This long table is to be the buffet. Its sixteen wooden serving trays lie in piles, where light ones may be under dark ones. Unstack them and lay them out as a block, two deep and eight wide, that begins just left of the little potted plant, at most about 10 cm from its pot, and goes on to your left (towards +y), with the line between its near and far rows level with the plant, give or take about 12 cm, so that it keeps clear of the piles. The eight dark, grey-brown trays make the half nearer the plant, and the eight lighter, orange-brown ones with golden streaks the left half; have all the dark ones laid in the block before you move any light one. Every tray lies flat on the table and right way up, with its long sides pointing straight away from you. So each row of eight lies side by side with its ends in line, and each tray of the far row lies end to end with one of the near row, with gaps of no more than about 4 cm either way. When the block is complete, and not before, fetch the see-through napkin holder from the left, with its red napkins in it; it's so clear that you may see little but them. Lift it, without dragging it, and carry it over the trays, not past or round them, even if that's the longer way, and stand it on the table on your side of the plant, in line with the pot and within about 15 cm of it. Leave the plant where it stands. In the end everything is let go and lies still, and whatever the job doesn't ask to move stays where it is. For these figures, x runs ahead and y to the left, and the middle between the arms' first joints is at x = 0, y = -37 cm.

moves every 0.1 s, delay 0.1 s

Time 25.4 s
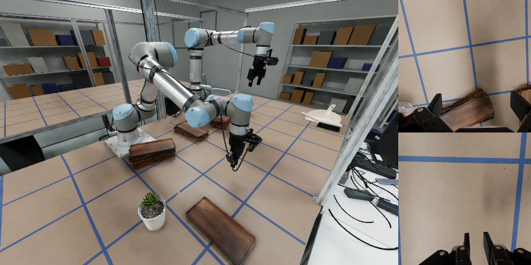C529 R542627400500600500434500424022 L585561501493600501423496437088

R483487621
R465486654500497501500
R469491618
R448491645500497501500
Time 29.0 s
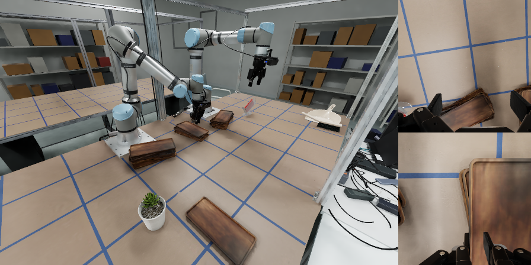C529 R497628510499600500432500427022 L585561501493600501423496437088

R504512503
R503512502
R502510501
R501510500
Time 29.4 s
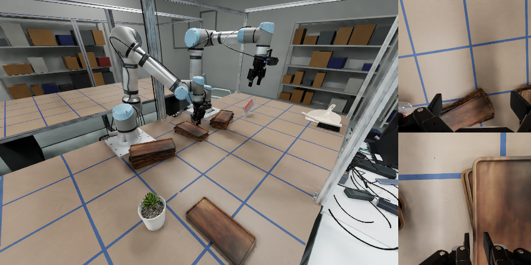C529 R498631511500600500430500428022 L585561501493600501423496437088

R500509500
R500508500
R500506500
R500504500500500500478
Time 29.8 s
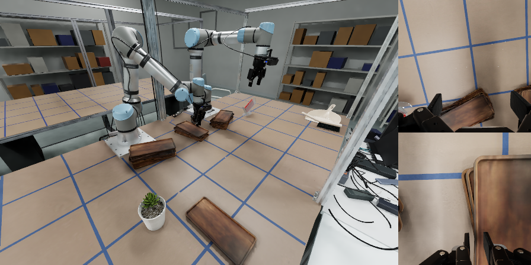C529 R498633511500600500430500428022 L585561501493600501423496437088

R500503500500500500478
R499502500500500500478
hold
R499499500500500500487
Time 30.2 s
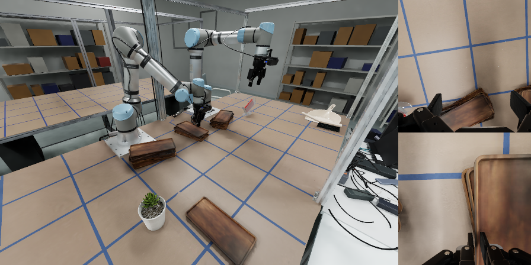C529 R498634511500600500430500428010 L585561501493600501423496437088

R500497500500500500494
R500491500500500500494
R500485500500500500494
R500479500
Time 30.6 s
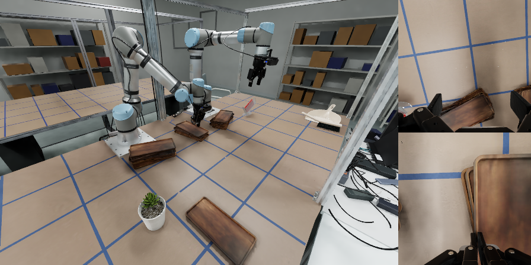C529 R498634511499600500430500428006 L585561501493600501423496437088

R501481500
R501485500
R501490500
R502494500
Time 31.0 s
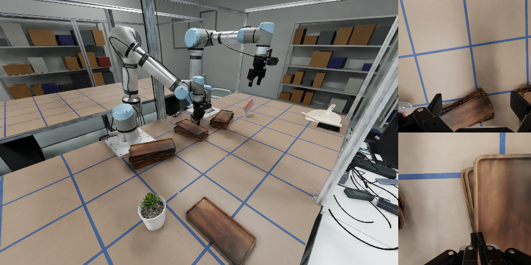C529 R497630511499600500430500428006 L585561501493600501423496437088

R502496500
R502496500
R501497500
R501498500
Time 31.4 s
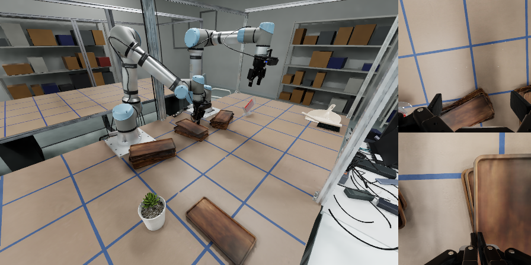C529 R498629511499600500430500428006 L585561501493600501423496437088

hold
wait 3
R505500496
R521499484
R544497465
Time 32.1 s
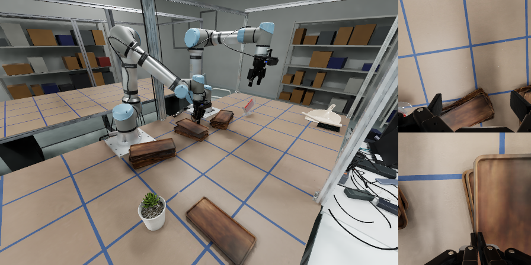C529 R498629511500600500430500428006 L585561501493600501423496437088

R570496439
R594495409
R579496421
R589498395
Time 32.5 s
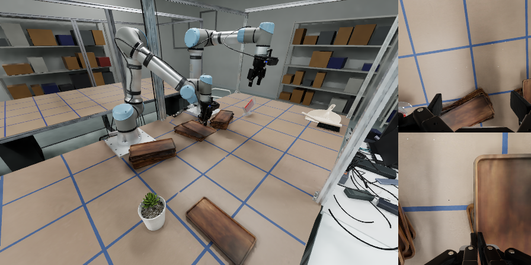C529 R513627499500600500430500428006 L585561501493600501423496437088

R564500419
R575502388
R555503412
R564506376
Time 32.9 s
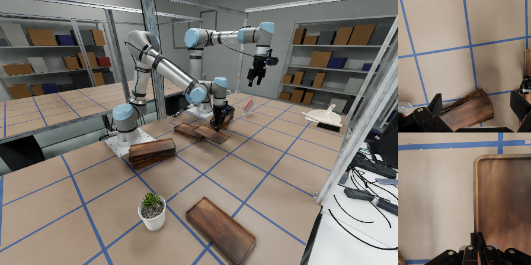C529 R532627477500600500430500428006 L585561501493600501423496437088

R547505402
R551509365
R537508394
R537512359
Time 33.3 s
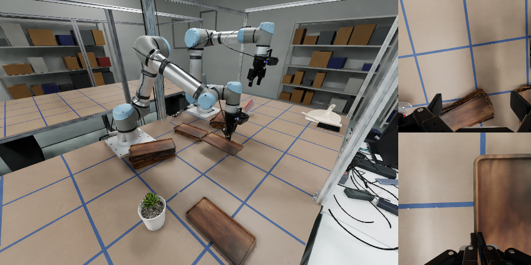C529 R546628450500600500430500428006 L585561501493600501423496437088

R525510390
R521514360
R513512392
R506516368
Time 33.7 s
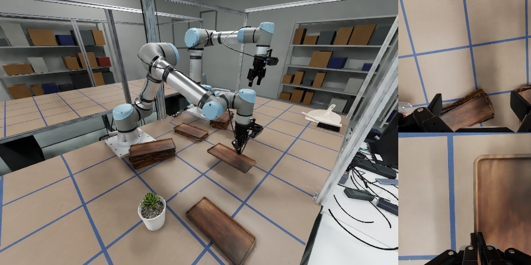C529 R554630420500600500430500428006 L585561501493600501423496437088

R502513399
R495517381500499500494
R488518376
R488515401
